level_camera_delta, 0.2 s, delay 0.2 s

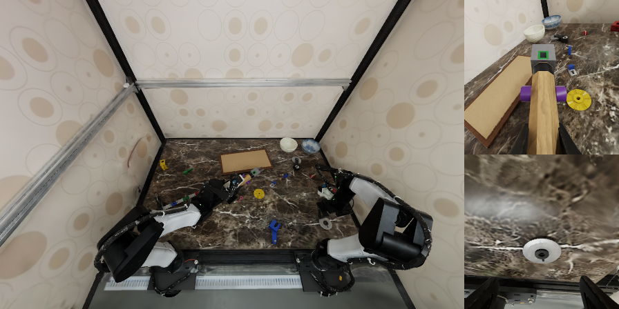R 458 732 230, 0 98 -22, 99 2 11, 82. L 30 661 352, 68 37 64, 59 24 -77, 28. Camera 799, 0 77 63, 100 0 0

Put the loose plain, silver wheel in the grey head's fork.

R502510494496500501501 L500500500500500500472
